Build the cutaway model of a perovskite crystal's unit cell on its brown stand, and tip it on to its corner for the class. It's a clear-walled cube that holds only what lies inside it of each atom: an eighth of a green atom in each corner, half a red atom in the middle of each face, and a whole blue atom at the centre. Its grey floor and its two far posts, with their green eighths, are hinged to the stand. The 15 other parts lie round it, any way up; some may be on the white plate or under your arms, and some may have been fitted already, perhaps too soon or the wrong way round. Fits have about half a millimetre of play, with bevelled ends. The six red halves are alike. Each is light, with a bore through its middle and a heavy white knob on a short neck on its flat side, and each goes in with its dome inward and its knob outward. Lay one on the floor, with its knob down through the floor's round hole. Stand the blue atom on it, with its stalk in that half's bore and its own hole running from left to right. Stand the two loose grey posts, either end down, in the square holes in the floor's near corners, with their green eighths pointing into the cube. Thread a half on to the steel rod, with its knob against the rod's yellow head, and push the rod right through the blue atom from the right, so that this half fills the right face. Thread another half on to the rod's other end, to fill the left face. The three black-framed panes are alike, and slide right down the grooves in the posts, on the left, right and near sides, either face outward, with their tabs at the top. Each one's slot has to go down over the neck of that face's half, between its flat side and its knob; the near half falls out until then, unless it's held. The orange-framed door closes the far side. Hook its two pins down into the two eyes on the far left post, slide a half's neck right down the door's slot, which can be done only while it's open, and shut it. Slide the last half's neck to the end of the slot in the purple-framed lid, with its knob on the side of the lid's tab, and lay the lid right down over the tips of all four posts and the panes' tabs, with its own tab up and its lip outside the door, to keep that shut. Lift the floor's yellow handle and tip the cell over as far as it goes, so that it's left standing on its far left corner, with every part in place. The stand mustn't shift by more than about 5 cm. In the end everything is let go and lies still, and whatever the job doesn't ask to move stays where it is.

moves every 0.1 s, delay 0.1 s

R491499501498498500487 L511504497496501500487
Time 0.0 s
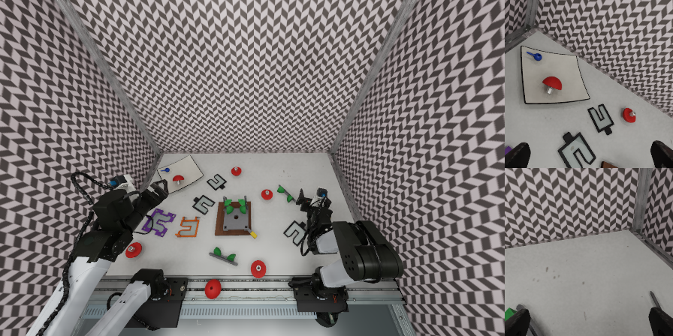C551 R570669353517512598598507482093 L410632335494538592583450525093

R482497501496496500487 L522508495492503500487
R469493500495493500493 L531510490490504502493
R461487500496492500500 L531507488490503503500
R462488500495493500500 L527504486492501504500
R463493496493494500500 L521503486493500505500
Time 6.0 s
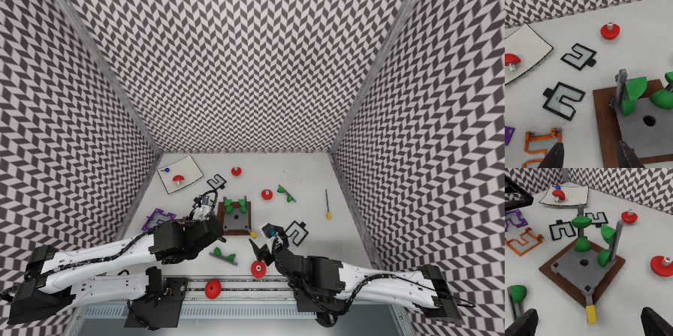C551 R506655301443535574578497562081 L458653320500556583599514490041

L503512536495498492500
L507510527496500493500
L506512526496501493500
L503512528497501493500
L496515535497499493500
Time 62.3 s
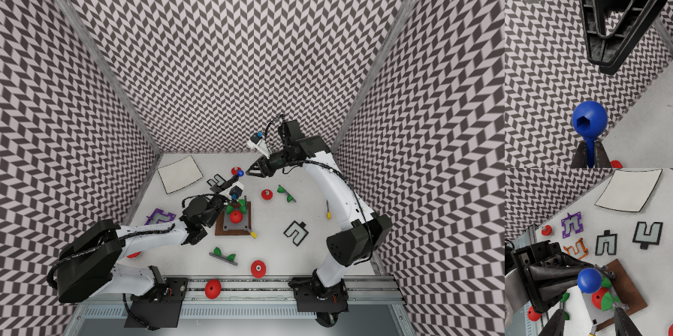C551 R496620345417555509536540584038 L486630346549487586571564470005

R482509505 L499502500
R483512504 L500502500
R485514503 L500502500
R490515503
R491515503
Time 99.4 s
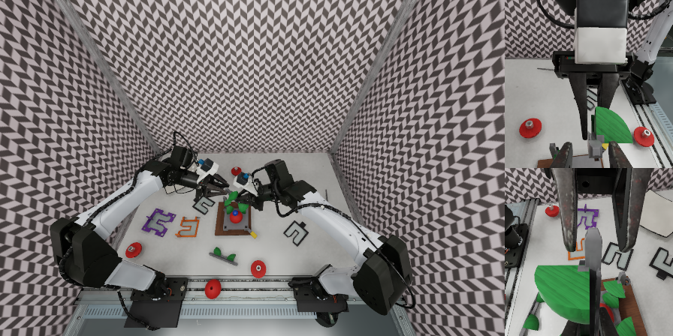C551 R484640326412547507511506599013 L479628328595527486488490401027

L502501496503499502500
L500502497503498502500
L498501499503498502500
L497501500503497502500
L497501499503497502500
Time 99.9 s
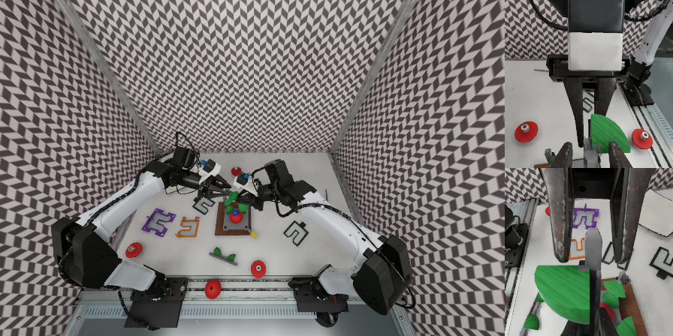C551 R484640326412547507511506599013 L481628327595527485487489401027

L497501499503497502500
L498501500503498502500
L499501502503498501500
L499502502
L499502501
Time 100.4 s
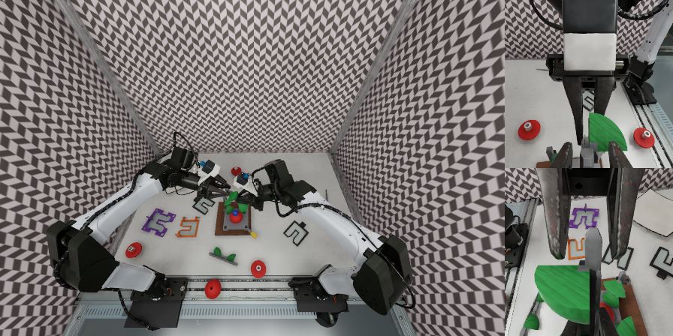C551 R484640326412547507511506599013 L480628327595528487489492401027

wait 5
L499500502
L497500504
L497500503
L499500502
L499500502
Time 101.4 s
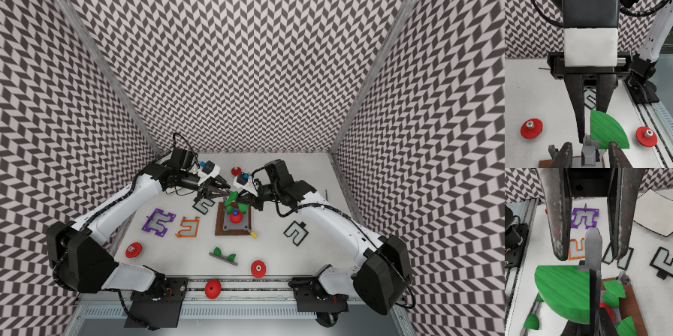C551 R484640326412547507511506599013 L480628327595528488490493401027

L499499502
hold
L499500502
L500499502
hold
hold
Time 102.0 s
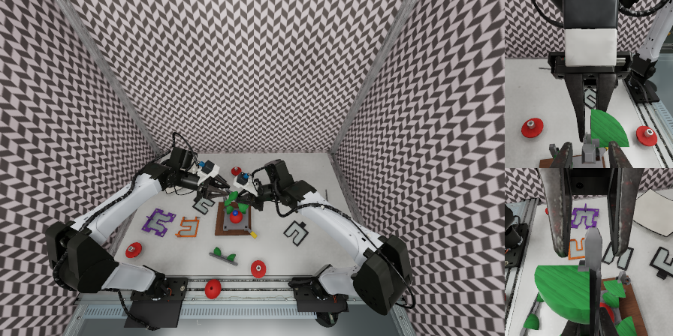C551 R484640326412547507511506599013 L479628327595529488490493401027

hold
hold
hold
hold
hold
L500499499500500499472
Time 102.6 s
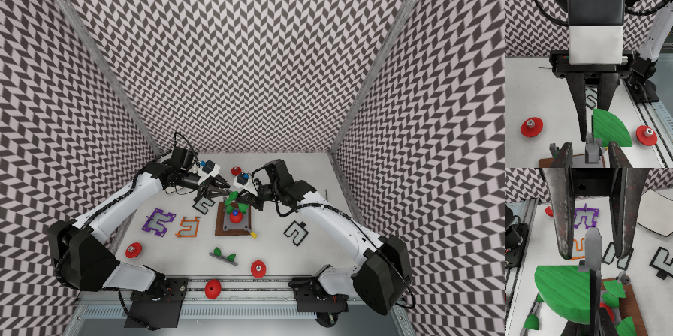C551 R484640326412547507511506599013 L480629328595529488490492401027

L500499499500500499472
L500499499500500499490
L500499500501500500491
L500499500501500500491
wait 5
R500500500500500501514
R500500500500500501513
R500500500500500501511
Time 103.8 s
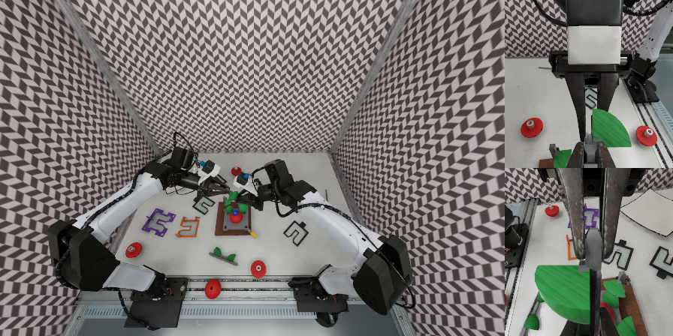C551 R484640326412547507511506599020 L480629328595529488489492401009

hold
hold
hold
hold
R500502498
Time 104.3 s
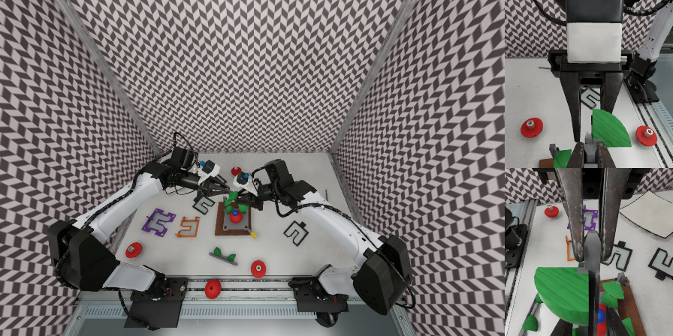C551 R484639326412546507511505599025 L480629328595529488489492401009

R501502498
R501502498
R501501499
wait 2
R510496499
R519491499
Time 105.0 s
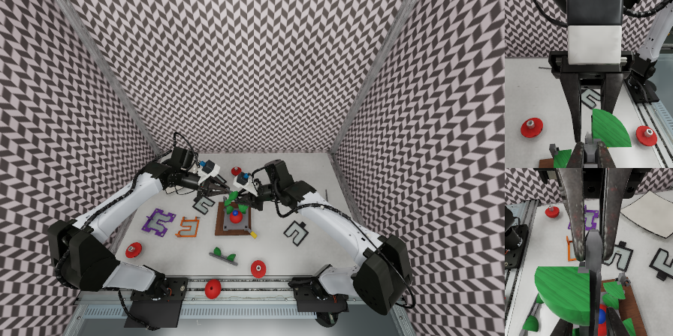C551 R484640326411546507511506599025 L480629328595529488489492401009

R526487497
R530482496
R519487495 L499501487496498504491
R509491496503498500500 L499503475492497508491
R501498497503498501500 L496508463488494514491
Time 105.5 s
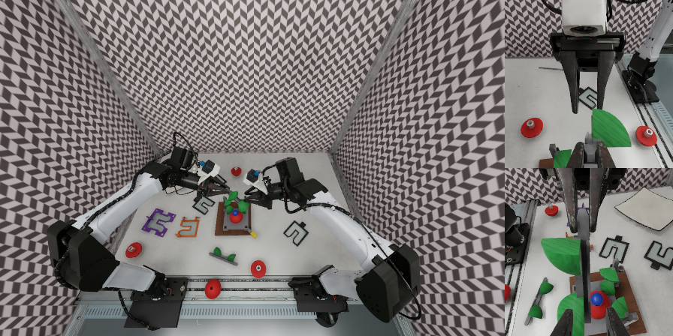C551 R493637326411546508513507599025 L479627326595530489491492401009

R500503499503499501500 L493516454483492519491
R499503499503499501500 L493521465483492518491
R499504500504499502500 L490528470482489520491
R499503501505500503500 L488533471481486522491
R499506500505500503500 L485538468480484525491
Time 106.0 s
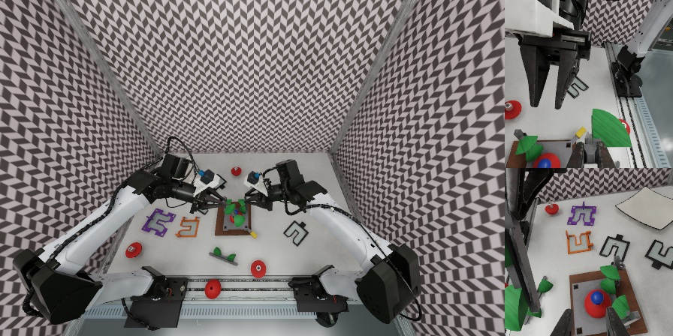C551 R493641326411545508512507599025 L478628311590543490500479402009

R499506500504500503500 L483536467481483526491
R499504501504501503500 L481536475483480527491
R499503500504501503500 L481539480483479528491
R499503499504501503500 L480540488485477528491
R499503499504501503500 L480539494487476527491
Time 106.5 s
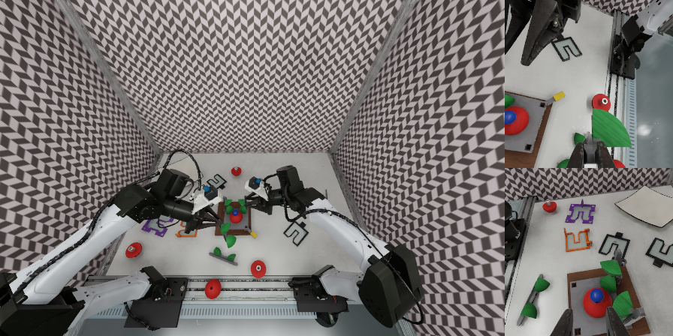C551 R493646325410543510513505599025 L474635299577564496523467409009

R499503499504501503500 L480536500490475526491
R499504499504500503500 L480533503492474525491
R499503498504500503500 L481530508494473523491
R499503498504500503500 L482526511497472522491
R499503497504501503500 L484522516499471521491
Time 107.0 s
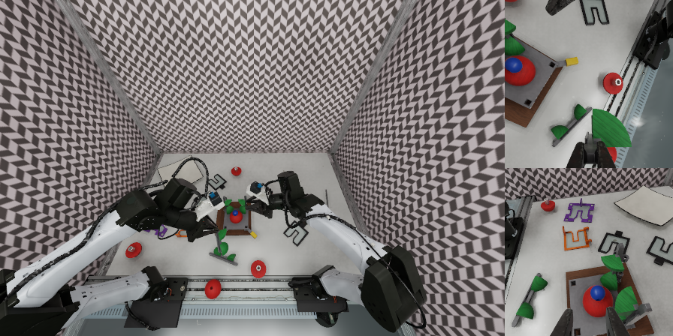C551 R494650324410541511514504599025 L470643298559580507552468421009

R499502497504501503500 L485520518501471520491
R499503497504501503500 L487516522503470519491
R500503498505501503500 L489513525505470517491
R500504498505501503500 L490509527508469515491
R500505497505501503500 L491507528510469514491
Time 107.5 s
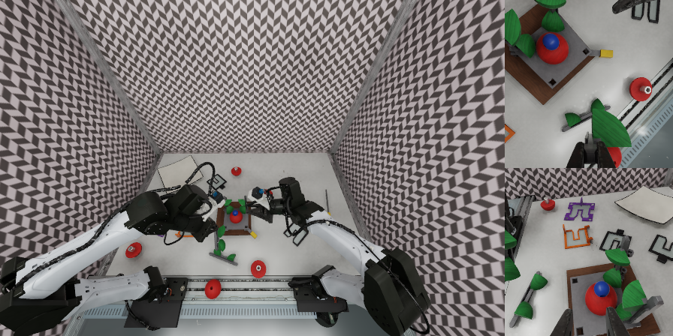C551 R494654322409539512515503599025 L469647302542588521575479437009

R500505497505501503500 L492505528512469512491
R500505497505501503500 L493503528513469511491
R500505498505501503500 L493501529515469509491
R500506498505501504500 L495498529517470508491
R500508497505501503500 L495498528518471506491
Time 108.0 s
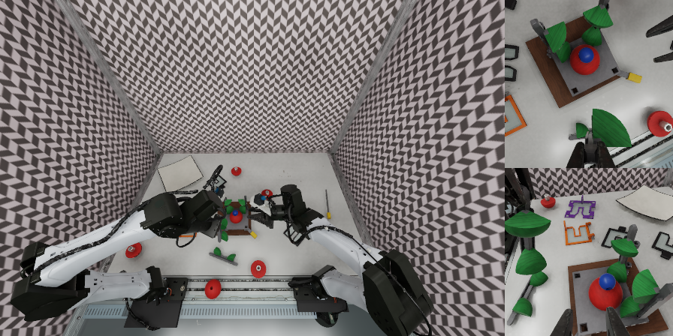C551 R495660319408536514516502599025 L470648309522588541593494463009

R501510495505501503500 L497497527520472505491
R501511495505501503500 L497499524520475503491
R502512494505501503500 L498499523520477502492
R502512495504501502500 L496501521519479501491
R502512495504501502500 L494505519517481502491
